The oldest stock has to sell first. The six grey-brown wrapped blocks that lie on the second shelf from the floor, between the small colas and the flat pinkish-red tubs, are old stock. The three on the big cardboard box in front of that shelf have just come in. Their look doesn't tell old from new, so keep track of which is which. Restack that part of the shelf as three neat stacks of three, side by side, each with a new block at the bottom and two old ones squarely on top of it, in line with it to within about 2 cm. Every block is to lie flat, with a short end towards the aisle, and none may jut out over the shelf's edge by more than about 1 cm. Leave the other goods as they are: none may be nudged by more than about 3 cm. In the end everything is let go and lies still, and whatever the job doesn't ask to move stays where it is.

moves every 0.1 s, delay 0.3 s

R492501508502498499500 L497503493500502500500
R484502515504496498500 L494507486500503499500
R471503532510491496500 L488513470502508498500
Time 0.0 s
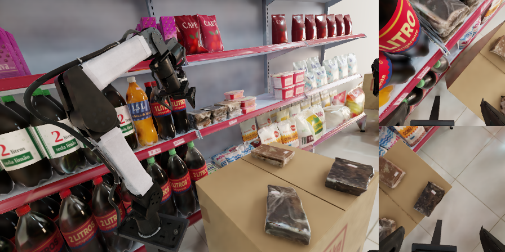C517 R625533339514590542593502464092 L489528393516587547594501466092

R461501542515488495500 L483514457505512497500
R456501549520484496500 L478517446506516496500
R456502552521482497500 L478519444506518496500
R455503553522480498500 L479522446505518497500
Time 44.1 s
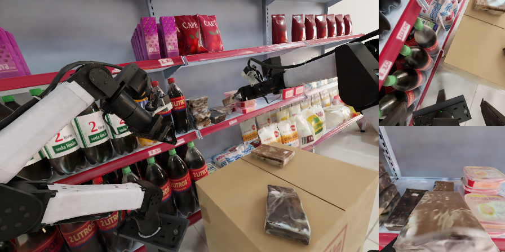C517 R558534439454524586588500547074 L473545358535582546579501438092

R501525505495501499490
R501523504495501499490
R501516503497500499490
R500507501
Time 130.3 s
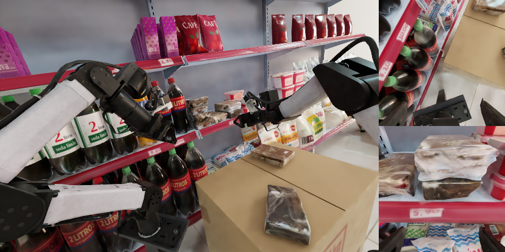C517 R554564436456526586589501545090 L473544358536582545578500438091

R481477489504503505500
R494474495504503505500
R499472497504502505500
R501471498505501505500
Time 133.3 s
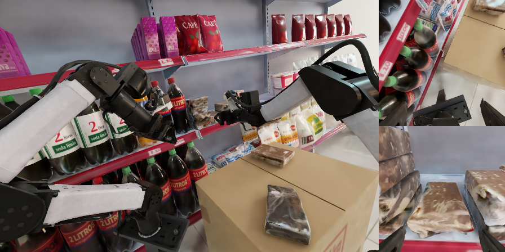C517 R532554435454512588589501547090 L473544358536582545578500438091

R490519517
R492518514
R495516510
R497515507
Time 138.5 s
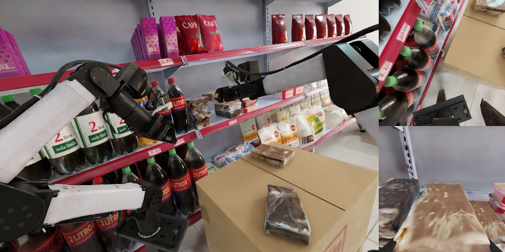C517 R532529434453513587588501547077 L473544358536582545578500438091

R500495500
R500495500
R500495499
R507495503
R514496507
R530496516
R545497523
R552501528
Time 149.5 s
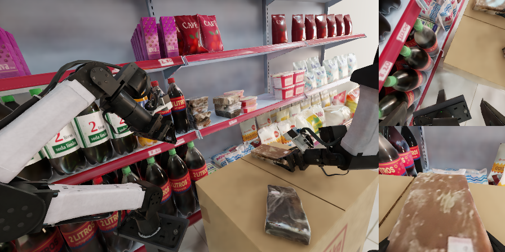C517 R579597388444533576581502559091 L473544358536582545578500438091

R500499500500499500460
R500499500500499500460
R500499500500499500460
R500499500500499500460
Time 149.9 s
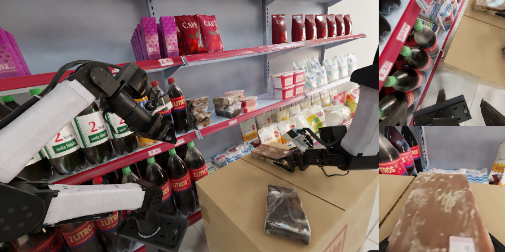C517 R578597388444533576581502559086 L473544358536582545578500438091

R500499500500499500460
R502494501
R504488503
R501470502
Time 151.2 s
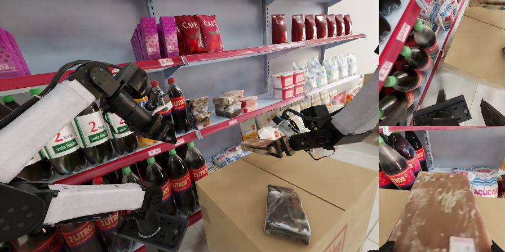C517 R565582389446544571582508557080 L473544358536582545578500438091

R478418532514511503490
R485427528514509503490
R493441522512508504490
R496451518511506503490
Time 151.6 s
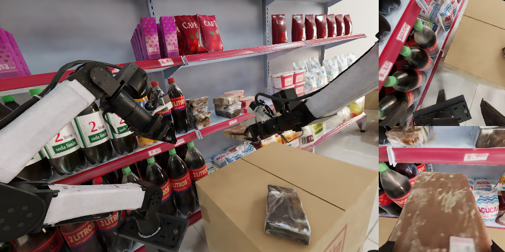C517 R551568398451545575585505553080 L473544358536582545578500438091

R498457514510504503490
R498457513511503504490
R498454512512502504490
R498453512512502504490
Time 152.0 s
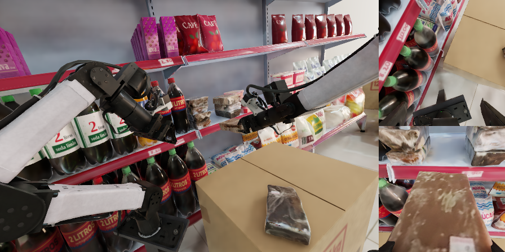C517 R548562402456544578588503548080 L473544358536582545578500438091

R497453511513501504490
R497452511513501504490
R497457510511501504490
R498467506508501503490
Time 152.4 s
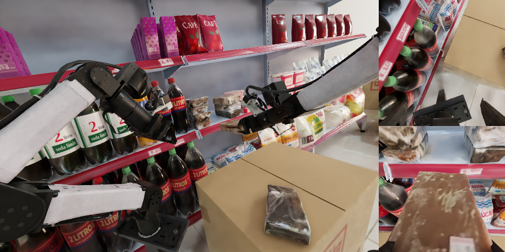C517 R548562402457544578588503547080 L473544358536582545578500438091

R500479501505500502490
R501488498
R501490498
R501490498
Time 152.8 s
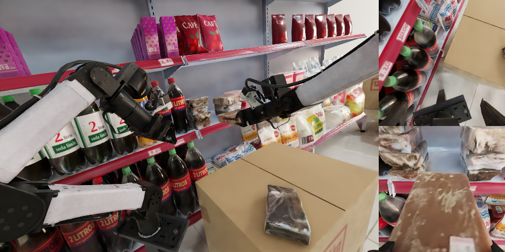C517 R547554406456536582589502546080 L473544358536582545578500438091

R501492498
R501495499
hold
hold
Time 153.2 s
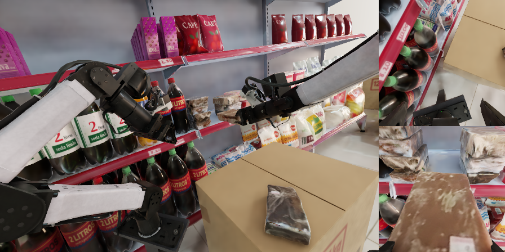C517 R547552406456535583589502546080 L473544358536582545578500438091

R500502500
R500502500
R500502500
R500502500
R500502500
R500502500
R500502500
R499502500
R499502500
R500502500
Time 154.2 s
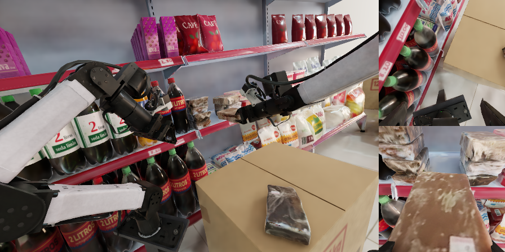C517 R547551405456534583588502547080 L473544358536582545578500438091

R498502505
R495501510
R489500523
R482502534
R477512541497501499490
R474520542495501498490
R475523544495502498490
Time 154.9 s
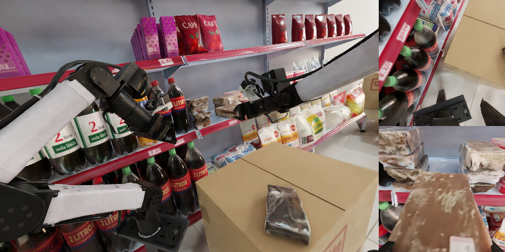C517 R546546409455531584588501547080 L473544358536582545578500438091

R477521544496502498490
R479519543497503499490
R480520542497503499490
R480521537497503499490
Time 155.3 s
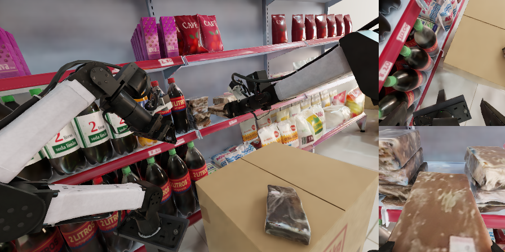C517 R537547423453532583587501549080 L473544358536582545578500438091

R482523534497502499490
R485525528497502499490
R487526524497502499490
R490528516496502498490
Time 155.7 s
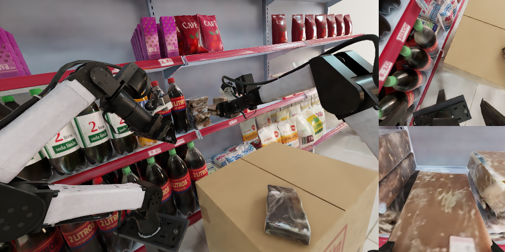C517 R531549436454532583587501549080 L473544358536582545578500438091

R492530512496502498490
R494532507497502499490
R495534504497502499490
R497533503497502499490
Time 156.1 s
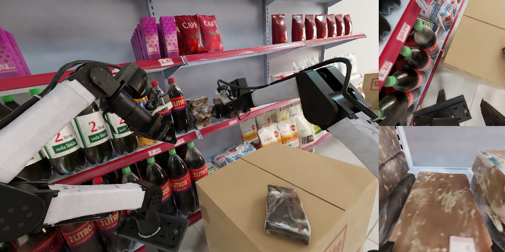C517 R528552443454532583587501549080 L473544358536582545578500438091

R498539501494502498490
R498543500492502497490
R498541500493502497490
R498540500493502497490
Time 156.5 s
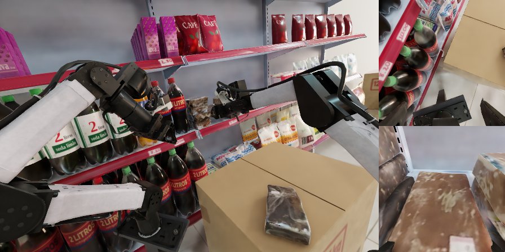C517 R527552444453528584587500549080 L473544358536582545578500438091

R498540500493502497490
R498539500493502497490
R498539500493502497490
R499536500493502498490
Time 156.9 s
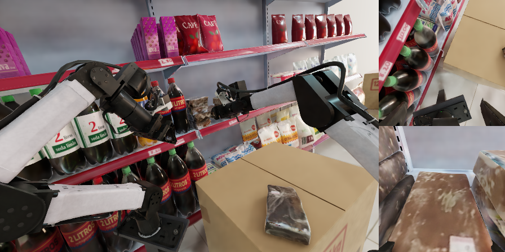C517 R527552444453528584587500549080 L473544358536582545578500438091

R499525500495502498490
R500510500
R501510499
R501510499
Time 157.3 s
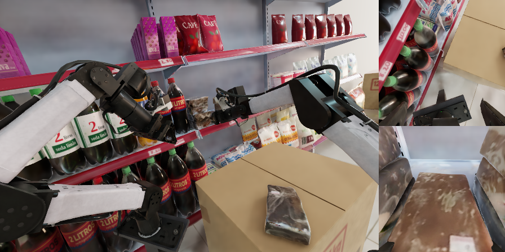C517 R526559444455532583588501547080 L473544358536582545578500438091

R501510499
R501509499
R501509499
R501509499
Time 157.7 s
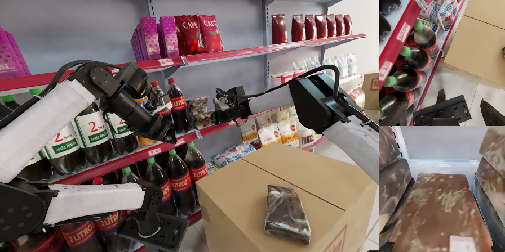C517 R526560444455532583588502547080 L473544358536582545578500438091

R501509499
R501508499
R501508499
R501508499
R501508499
R500500500498500499514
R498492501498500499512
R498486501499500499511
R497473504503499502500
R500475503504499503500
R502479502504499503500
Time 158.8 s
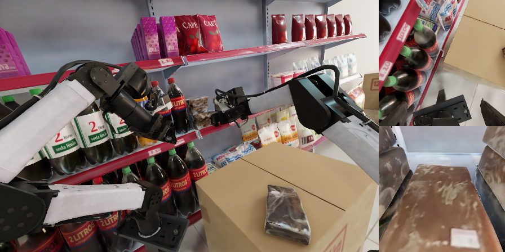C517 R527562443457537582589501546091 L473544358536582545578500438091

R509481498503499503500
R516481495503499503500
R518477487503499503500
R520472481503499503500
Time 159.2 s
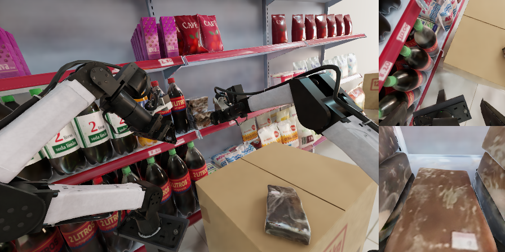C517 R527561443457538582589500546091 L473544358536582545578500438091

R523470473504499504500
R524469466504499504500
R511461459504498504500
R497451457506498505500
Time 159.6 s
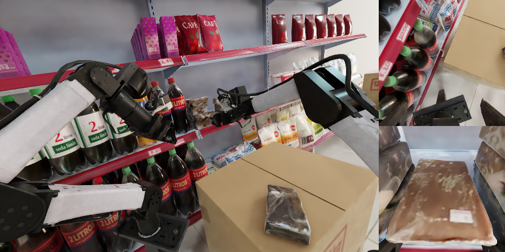C517 R530562438458539582589500546091 L473544358536582545578500438091

R481435465508498506500
R467428471509498506500
R462429475508499506500
R464430480507501507500
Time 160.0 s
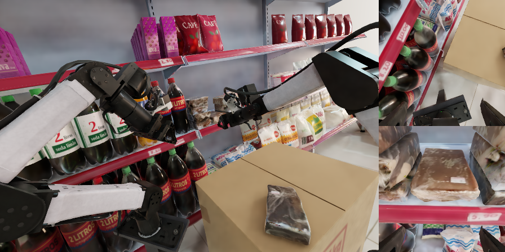C517 R534560425458540582589499546091 L473544358536582545578500438091

R470426486508502508500
R475422489509503509500
R484428492509503509500
R490435494509502509500
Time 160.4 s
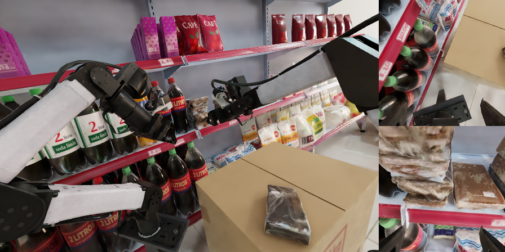C517 R520551416456540580587498549091 L473544358536582545578500438091

R497445496507502508500
R500450497506501508500
R501453497506501508500
R500455498506500508500
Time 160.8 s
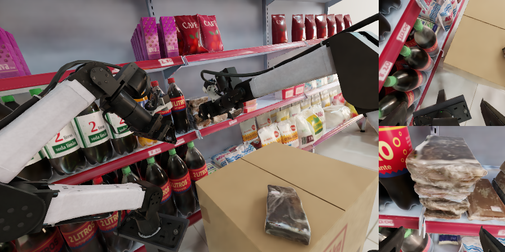C517 R513542414456537582588497548091 L473544358536582545578500438091

R500456497506500508500
R500456497506500508500
R500456497506500508500
R500461497506500507500
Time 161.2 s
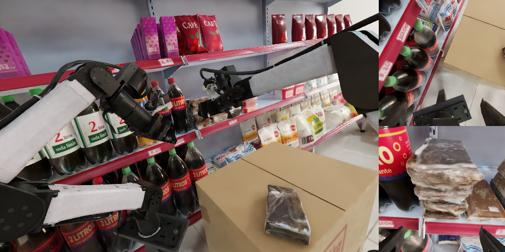C517 R513541414457537583588497547091 L473544358536582545578500438091

R500473497504499505500
R499488498502499503500
R498501500
R498505501
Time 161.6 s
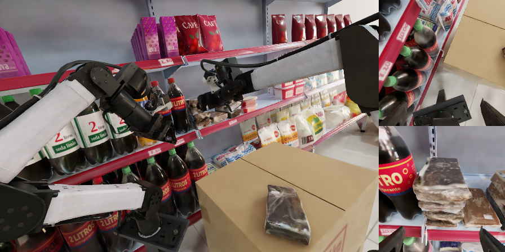C517 R514531414456531585589499546091 L473544358536582545578500438091

R498506501
R498506501
R498507501
R499507501
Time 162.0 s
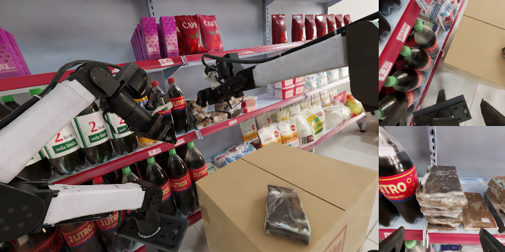C517 R514528413456528585589500546091 L473544358536582545578500438091

R499507501
R500507501
R500507501
R500507501
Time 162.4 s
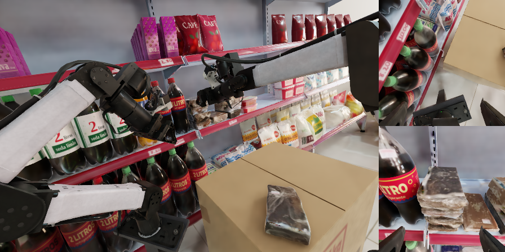C517 R513528413455528585589501546091 L473544358536582545578500438091

R500507501
R500507501
R500507501
R500507501
R500506501
R500504501
R500504501
R500504501
R499507503
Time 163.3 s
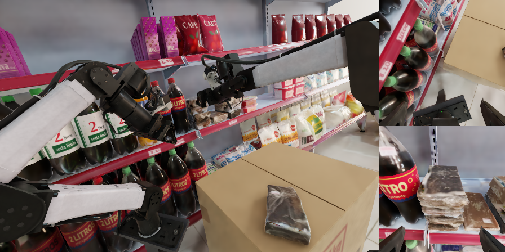C517 R513529413455528585588501547091 L473544358536582545578500438091

R497510504
R495518508
R493525512
R492526515
R492524517
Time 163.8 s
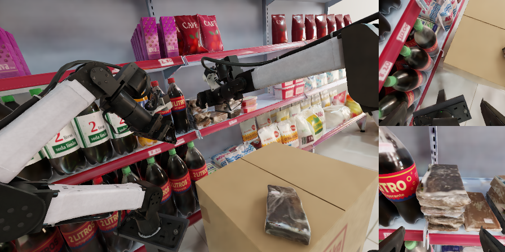C517 R513530414455528585588501547091 L473544358536582545578500438091

R493513520
R494498523
R496485524504500502500
R496482522504500502500
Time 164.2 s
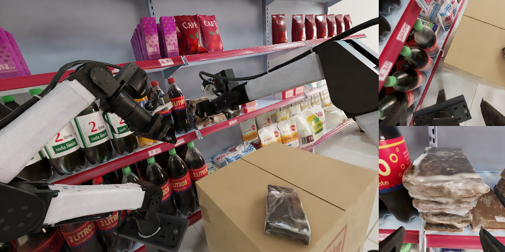C517 R510542419456532584588500547091 L473544358536582545578500438091

R498486521503500501500
R498490520
R498491516
R498489511
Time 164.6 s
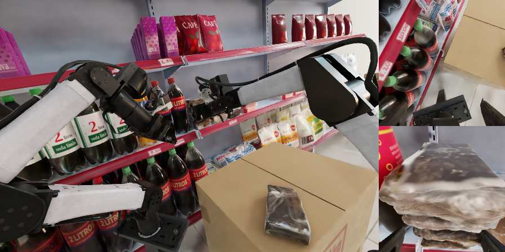C517 R505544425455531584588501547091 L473544358536582545578500438091

R500487507
R502485505503501501500
R502485503
R503486503
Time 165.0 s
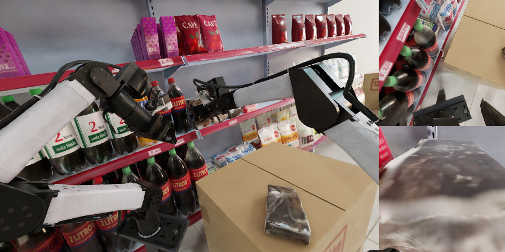C517 R504546429455531583588501548091 L473544358536582545578500438091

R503486503
R503486503
R503488503
R503493502
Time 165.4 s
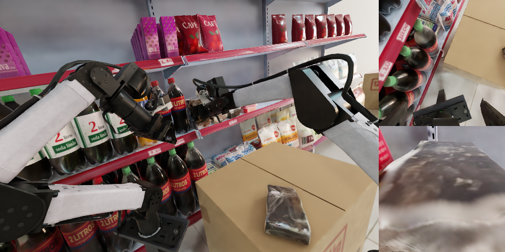C517 R504545429455531584588501548091 L473544358536582545578500438091

R502498502
R502501501
R502500501
R502500501
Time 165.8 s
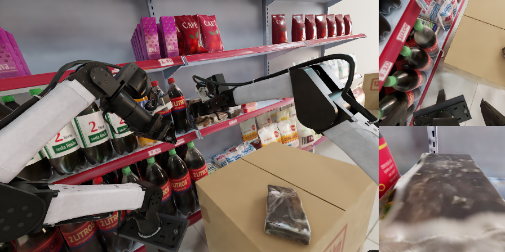C517 R503542429454529584588501548091 L473544358536582545578500438091

R502501501
R502500501
R502501501
hold
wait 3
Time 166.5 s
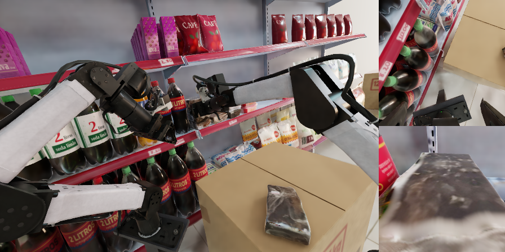C517 R504542429454529584588500547091 L473544358536582545578500438091

R500500500500500500460
R500501500500500500460
R500501500500500500460
R500501500499500500460
R500501500499500500460
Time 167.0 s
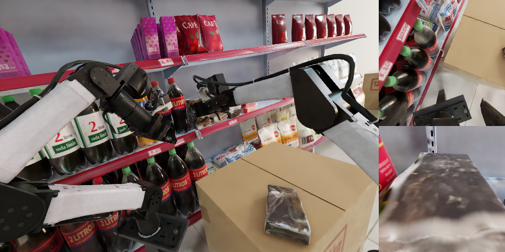C517 R504542430455529584588500547072 L473544358536582545578500438091

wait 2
R500498500
R500495500
R499490500
R500484500
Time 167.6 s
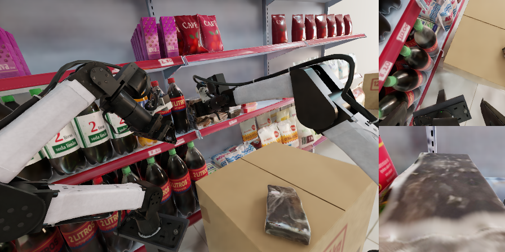C517 R504542430455529584588500547072 L473544358536582545578500438091

R500478497
R501473494
R504466485503500502490
R507460477504500502490
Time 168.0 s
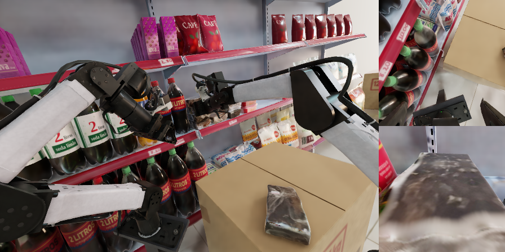C517 R504541430455532584588500547072 L473544358536582545578500438091

R510458472504500503490
R512455471504500503490
R509455478506500503490
R505455483507500504490
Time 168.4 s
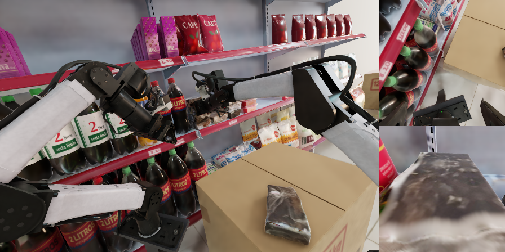C517 R505541428456534583588500547072 L473544358536582545578500438091

R504455485507500504490
R504455486507500504490
R504455486507500504490
R503455486507500504490
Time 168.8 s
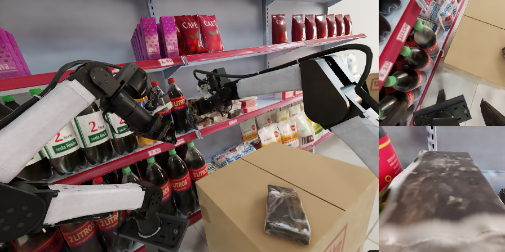C517 R507541425456536582588501547072 L473544358536582545578500438091

R504456488507500504490
R504457490508500504490
R503458491508500504490
R501459493508500504490
